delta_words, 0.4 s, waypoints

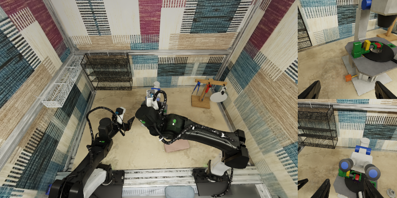R 1 507 389, -13 31 94, 99 1 14, 50. L -137 678 420, 51 22 83, 85 0 -52, 78. Camera 884, -1 77 63, 100 1 0

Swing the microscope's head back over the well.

done
